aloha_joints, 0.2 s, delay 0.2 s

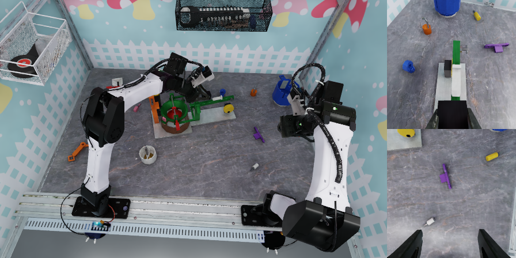R joints -16 62 70 -72 -12 -22, 238 -336 230, 48 8 -87, 15 -99 0, 59. L joints -30 121 101 -26 35 28, 433 -58 160, 21 -78 -59, -96 -28 3, 26. Camera -198 -32 845, 56 2 -83, 5 -100 1
[-0.528, 2.109, 1.770, -0.450, 0.604, 0.497, 0.28, -0.284, 1.078, 1.229, -1.248, -0.213, -0.378, 0.63]

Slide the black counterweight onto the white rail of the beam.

[-0.536, 2.106, 1.752, -0.398, 0.632, 0.496, 0.00, -0.284, 1.078, 1.229, -1.248, -0.213, -0.378, 0.64]
